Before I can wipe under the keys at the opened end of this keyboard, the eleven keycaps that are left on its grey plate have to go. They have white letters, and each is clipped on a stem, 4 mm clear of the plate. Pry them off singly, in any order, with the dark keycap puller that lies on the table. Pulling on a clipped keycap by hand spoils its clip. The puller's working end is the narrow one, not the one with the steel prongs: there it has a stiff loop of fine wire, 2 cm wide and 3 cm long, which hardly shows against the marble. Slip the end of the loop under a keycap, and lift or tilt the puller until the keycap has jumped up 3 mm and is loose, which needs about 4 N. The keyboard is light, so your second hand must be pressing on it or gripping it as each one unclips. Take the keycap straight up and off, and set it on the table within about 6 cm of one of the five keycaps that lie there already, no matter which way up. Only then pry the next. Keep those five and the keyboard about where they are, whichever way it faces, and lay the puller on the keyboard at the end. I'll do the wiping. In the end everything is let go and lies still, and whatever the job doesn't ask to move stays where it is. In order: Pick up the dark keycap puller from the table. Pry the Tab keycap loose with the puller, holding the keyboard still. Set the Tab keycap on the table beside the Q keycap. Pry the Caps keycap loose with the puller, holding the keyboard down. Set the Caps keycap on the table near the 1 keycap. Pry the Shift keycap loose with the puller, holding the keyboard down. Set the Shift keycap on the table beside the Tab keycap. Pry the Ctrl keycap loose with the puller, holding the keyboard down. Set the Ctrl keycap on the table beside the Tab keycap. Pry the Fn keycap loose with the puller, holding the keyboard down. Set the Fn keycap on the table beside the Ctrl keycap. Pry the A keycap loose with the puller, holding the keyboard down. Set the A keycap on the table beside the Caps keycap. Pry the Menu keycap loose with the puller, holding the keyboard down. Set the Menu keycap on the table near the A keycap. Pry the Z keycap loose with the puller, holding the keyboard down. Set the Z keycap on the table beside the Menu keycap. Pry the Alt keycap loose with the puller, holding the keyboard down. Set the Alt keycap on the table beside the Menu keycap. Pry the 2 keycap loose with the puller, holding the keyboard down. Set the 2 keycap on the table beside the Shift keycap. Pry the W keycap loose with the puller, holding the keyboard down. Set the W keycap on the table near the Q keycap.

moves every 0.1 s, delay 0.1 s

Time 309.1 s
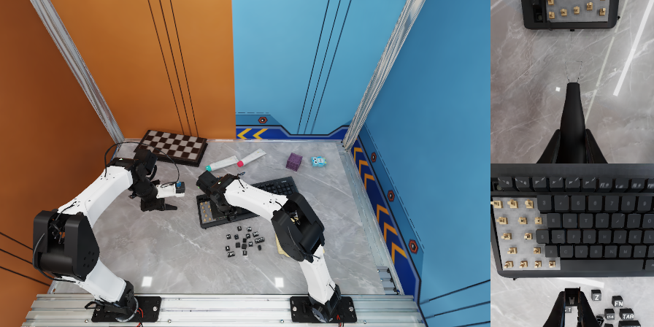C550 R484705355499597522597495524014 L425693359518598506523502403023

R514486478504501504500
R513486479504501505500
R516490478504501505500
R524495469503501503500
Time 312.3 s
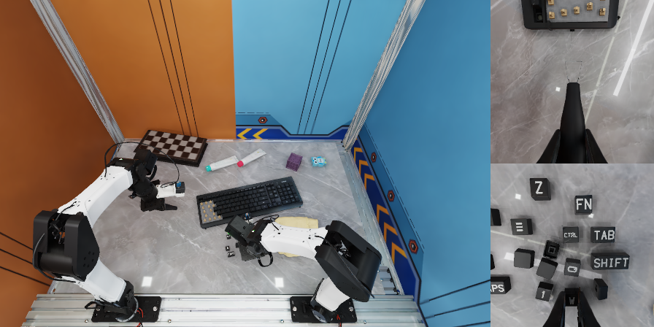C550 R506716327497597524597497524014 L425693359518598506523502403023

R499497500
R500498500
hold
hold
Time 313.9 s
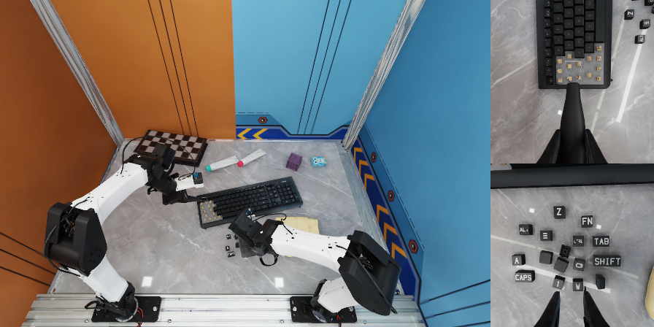C550 R503706329485593533597507524024 L450689367540591512522503403023

R503483503501499501500 L539510507501499486490
R510481504499500498500 L540512509501499485490
R515474505497500496500 L547514510502499484490
R510475505498499498500 L538511507501500487490
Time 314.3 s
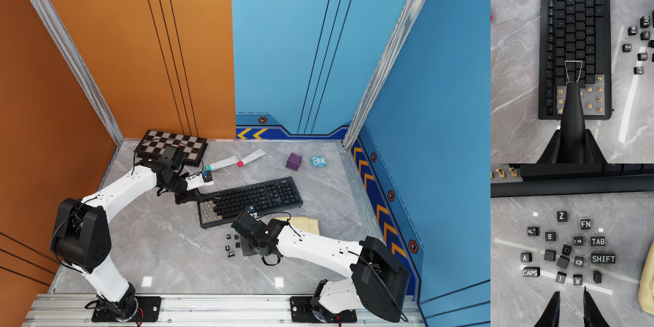C550 R505701329486593534597507523024 L461692370550586514523503403023

R518480506497498497500 L539510508502500486490
R528488504496497495500 L540510510502499484490
R536489506495497494500 L546514511503500483490
R525489503496496497500 L537513507502500486490
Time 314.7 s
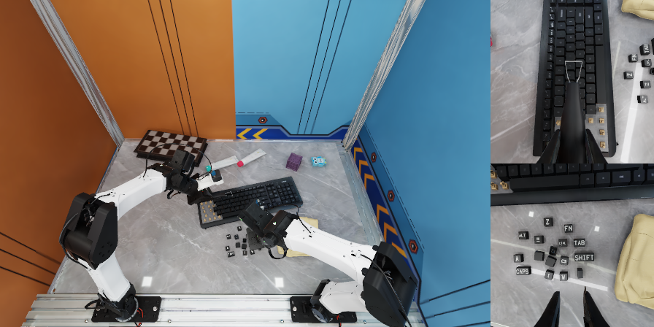C550 R513696332490594533598503521024 L472696373559579516524502403023

R524491502495495497500 L538513508502500489490
R525493503495495497500 L537512510502500490490
R528494506495496497500 L539515511502500491490
R523494505496496498500 L536513509501500492490
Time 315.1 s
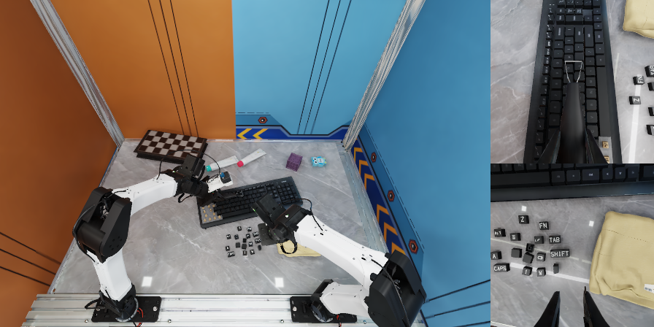C550 R523695334494595529598500520024 L481702374565574516523501403023

R518495503496495498500 L529509509502500494490
R514496502496495499500 L523504510503499494490
R512496502497495499500 L519504509503499495490
R509495502498495500500 L516505507503500496490
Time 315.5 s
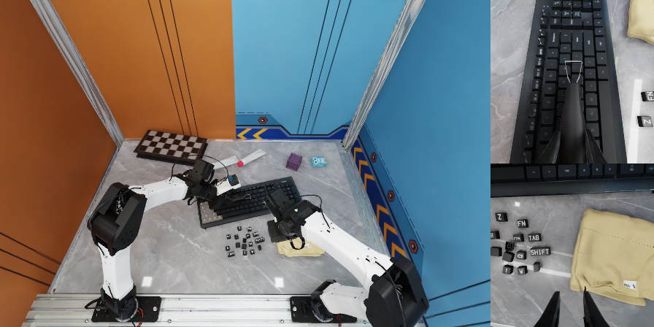C550 R530695335497596527598497521024 L487706376567572516524500403023

R506495502498496501500 L514506505502500497490
R505496502498496501500 L513505505502500497490
R503496501498497501500 L512502505502500497490
R501496501498497501500 L510502505503500498490
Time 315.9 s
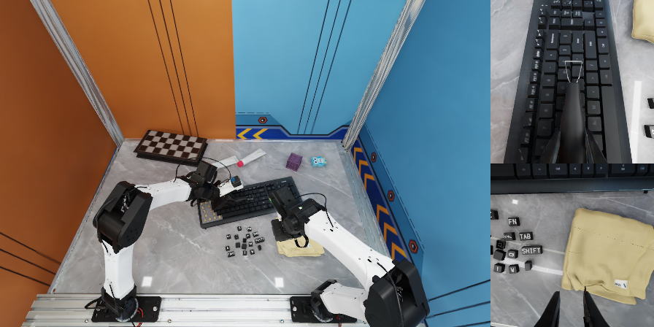C550 R532695335498597526597496522024 L489709376568572516524500403023

R499496501499497501500 L508503504503500498490
R498496501499498502500 L507504503502500498490
R497496501 L506504503
R498496501 L505504501
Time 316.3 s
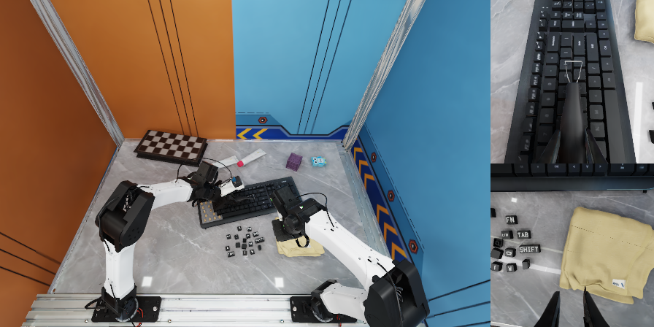C550 R533695335498597525597496523024 L490710377568571517523501403023

R498496502 L505502501
R498496502 L505501501
R498497501 L505501501
L505501501
